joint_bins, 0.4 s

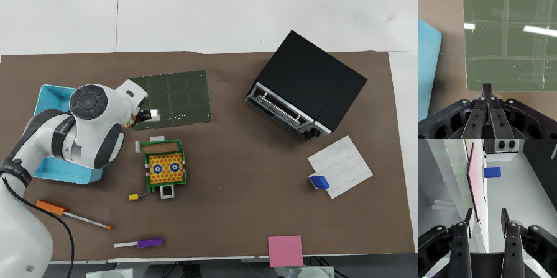R joints 15 -50 124 -154 -2 99 54, 71 -249 19, 91 -42 -1, -1 -4 100, 40. L joints -12 15 -8 -105 7 128 -26, 638 250 116, 13 3 -99, 11 -99 -1, 0. Camera 458 19 877, 14 -1 -99, -1 -100 1

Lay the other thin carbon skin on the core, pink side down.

125 122 137 129 128 133 129 117 128 128 128 128 128 128 128 0
